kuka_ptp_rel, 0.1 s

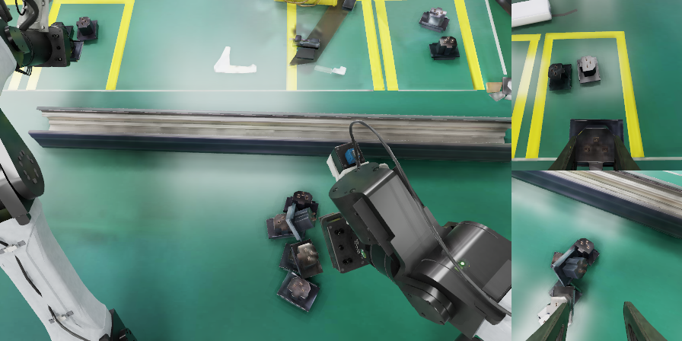R joints 44 54 40 -43 11 19, 202 -81 127, 52 23 -82, 37 -93 -3, 53. L joints 25 127 102 -22 17 20, 553 430 102, 71 0 -70, -3 -100 -2, 32. Camera -5 1 699, 44 7 -89, 4 -100 -6

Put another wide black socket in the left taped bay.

R: PTP_REL {A1 4.20, A2 -0.29, A3 -0.38, A4 -0.71, A5 1.92, A6 3.32}
R: GRIP(53.0)
L: PTP_REL {A1 0.34, A2 2.68, A3 3.80, A4 -0.94, A5 -0.08, A6 -0.06}
L: GRIP(0.0)
